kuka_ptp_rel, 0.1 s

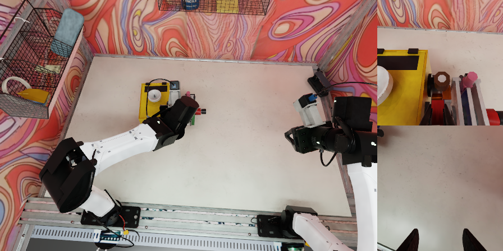R joints -2 58 71 -71 -15 -18, 233 -269 252, 52 23 -82, 36 -93 -3, 46. L joints -44 89 58 -9 -42 -29, 377 101 173, 87 9 -48, 10 -100 0, 11. Camera -87 24 853, 48 3 -88, 6 -100 0

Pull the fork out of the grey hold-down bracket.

R: PTP_REL {A1 0.06, A2 -0.07, A3 -0.07, A4 0.08, A5 0.05, A6 0.02}
R: GRIP(46.5)
L: PTP_REL {A1 0.00, A2 -0.03, A3 -0.06, A4 0.08, A5 0.00, A6 0.02}
L: GRIP(0.0)
